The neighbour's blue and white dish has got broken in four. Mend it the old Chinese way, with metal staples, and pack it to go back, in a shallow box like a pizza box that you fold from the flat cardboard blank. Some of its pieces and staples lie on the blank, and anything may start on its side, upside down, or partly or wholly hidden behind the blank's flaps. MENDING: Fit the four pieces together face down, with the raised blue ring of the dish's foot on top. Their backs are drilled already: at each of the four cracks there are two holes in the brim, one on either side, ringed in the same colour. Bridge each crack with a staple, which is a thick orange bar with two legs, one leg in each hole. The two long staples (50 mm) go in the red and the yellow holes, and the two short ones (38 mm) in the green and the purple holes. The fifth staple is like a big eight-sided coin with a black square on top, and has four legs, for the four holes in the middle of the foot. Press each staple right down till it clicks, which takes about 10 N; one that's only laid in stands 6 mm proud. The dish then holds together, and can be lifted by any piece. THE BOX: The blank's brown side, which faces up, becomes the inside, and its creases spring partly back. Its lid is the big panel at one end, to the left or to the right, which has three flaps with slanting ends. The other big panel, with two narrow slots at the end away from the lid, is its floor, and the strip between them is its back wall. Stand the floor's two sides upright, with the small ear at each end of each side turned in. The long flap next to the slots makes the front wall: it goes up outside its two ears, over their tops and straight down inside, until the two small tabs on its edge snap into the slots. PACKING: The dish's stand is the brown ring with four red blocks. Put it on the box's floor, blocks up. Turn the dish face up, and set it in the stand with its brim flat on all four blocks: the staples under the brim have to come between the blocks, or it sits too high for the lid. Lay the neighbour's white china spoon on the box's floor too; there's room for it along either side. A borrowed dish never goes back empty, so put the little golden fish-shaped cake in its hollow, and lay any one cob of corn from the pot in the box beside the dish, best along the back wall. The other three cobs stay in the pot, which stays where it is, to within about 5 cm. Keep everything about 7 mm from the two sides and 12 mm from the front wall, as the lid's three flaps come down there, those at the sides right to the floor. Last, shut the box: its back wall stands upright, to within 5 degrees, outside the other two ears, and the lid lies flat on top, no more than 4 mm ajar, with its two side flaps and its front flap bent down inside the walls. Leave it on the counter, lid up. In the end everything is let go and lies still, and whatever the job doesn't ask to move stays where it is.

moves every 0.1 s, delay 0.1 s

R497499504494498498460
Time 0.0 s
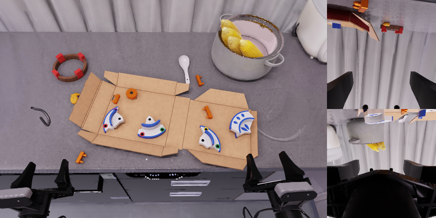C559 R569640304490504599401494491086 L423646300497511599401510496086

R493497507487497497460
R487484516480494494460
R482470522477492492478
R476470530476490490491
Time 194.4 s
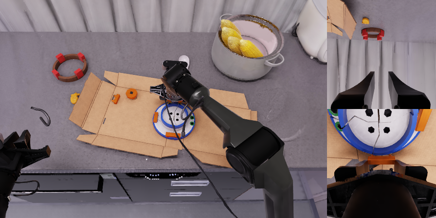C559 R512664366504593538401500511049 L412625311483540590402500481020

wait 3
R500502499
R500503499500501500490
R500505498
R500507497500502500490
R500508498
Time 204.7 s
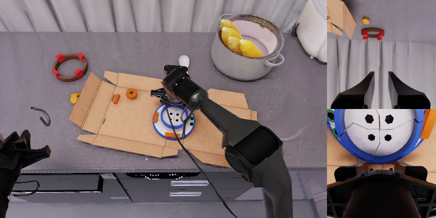C559 R513669365505594535401501513049 L412625311483540590402500481020

R517563466483503490490
R517563466482503490490
R517562467481503490490
R517563467480503490490
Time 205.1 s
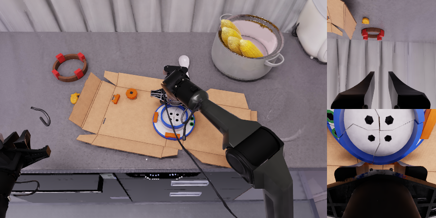C559 R513669365505593537401500514049 L412625311483540590402500481020

R517563466480503490490
R517563466481503490490
R517562466481503490490
R517563466480503490490
R517563467480503490490
R517562466480503490490
R517562466480503490490
R517563466480503490490
R517563466480503490490
R500500500500500500490
hold
R502513495496500498490
R502514494496501498490
R502513494496501498490
R502512494496500498490
R502512495496500498490
R502510496496500499490
R501509496497500499490
R501508497
R500507498498500499490
R500507498
R500507498
R500507498
R501507498
R501507498
R501507498
R500507498
R500507498
R500506498498500499514
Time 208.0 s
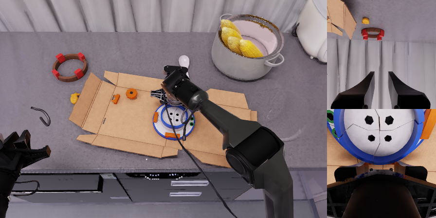C559 R513669365506593537401500514049 L412625311483540590402500481020

R501504498498500499512
R501502498498500499510
R499498498
R498488498
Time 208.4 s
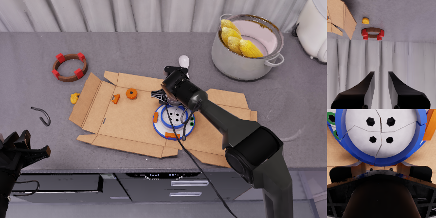C559 R513670364507593536401502515059 L412625311483540590402500481020

R497478498
R482465505502489505500
R467453515505479510500
R453458520506465513500
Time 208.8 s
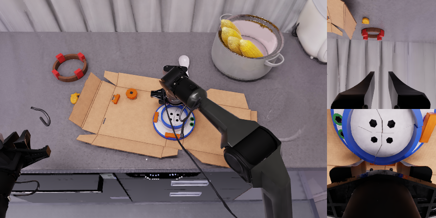C559 R510666364504594533400502507060 L412625311483540590402500481020

R448470517505457513500
R450480515507453512500
R451482515509452513500
R452478516513454515500
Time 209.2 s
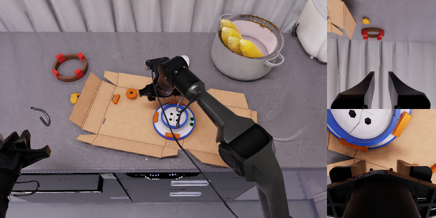C559 R496665367480594527409492459060 L412625311483540590402500481020

R453473517516456517500
R458471515518461518500
R462469514519465518500
R466468513519471518500
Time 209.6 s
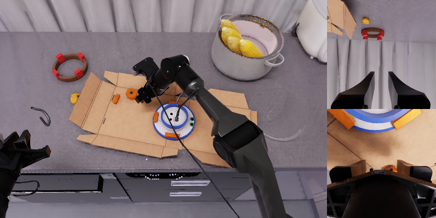C559 R486666369460589520435488425060 L412625311483540590402500481020

R469467513518475518500
R474467511516480518500
R477468510515483517500
R481468509513488515500
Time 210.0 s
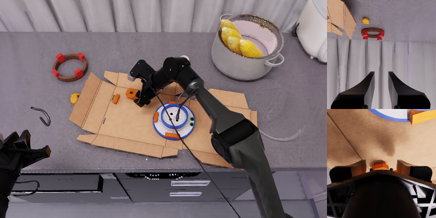C559 R479668370445582514464492407060 L412625311483540590402500481020

R483469508511492514500
R486468508508496513500
R488467507506498512500
R490467507505500511500
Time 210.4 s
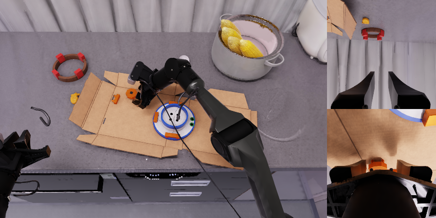C559 R477669370441580513473495404060 L412625311483540590402500481020

R490466507505501511500
R490463507505502511500
R490463507504502511500
R491466506504502510500
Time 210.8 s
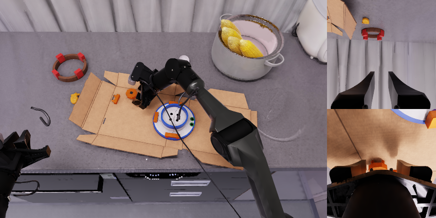C559 R476669371439578513473496404060 L412625311483540590402500481020

R493473504503501508500
R495483502502501505500
R497494500
hold
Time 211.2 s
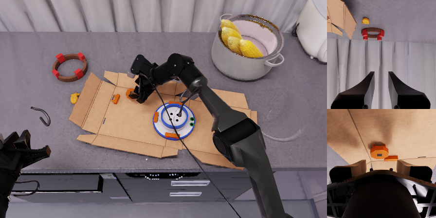C559 R474661372434573517472497404060 L412625311483540590402500481020

hold
R500503499
R500504499
R500503499
R500503499
R500503499
R500503499
R500502499
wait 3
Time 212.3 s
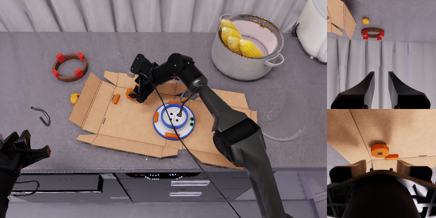C559 R474661373434573517472497404060 L412625311483540590402500481020

R496508501501500501505
R493514502502500502505
R492513503
R492512503
R493511502
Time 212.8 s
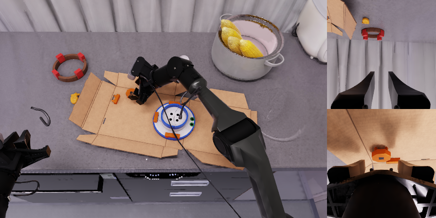C559 R474664374433572518471497404064 L412625311483540590402500481020

R493511501
R493510500
R494510500
R495507500
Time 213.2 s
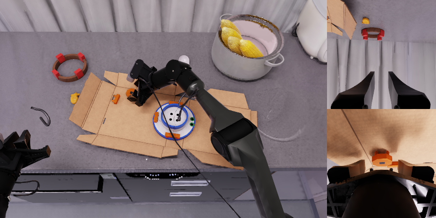C559 R473668374433572519471498404064 L412625311483540590402500481020

R495507500
R495508500
R495505500
R496503499
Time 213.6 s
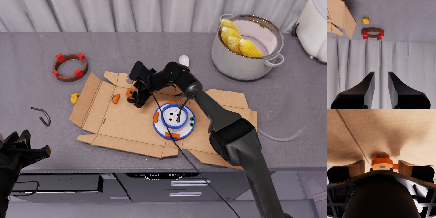C559 R472670374433572519471498404064 L412625311483540590402500481020

R497501499
R497499499
R498499499
R498499499
R498500499
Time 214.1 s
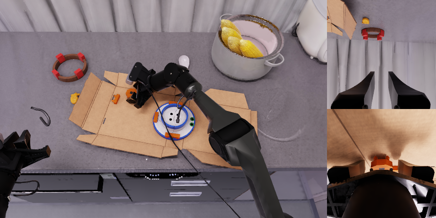C559 R471671374433571518471498404064 L412625311483540590402500481020

hold
hold
hold
R499496502
R498493504
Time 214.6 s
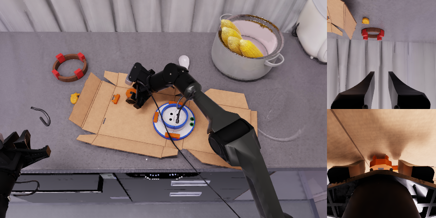C559 R471671374432571518472498404064 L412625311483540590402500481020

R498493503
R500495501
R501498500
hold
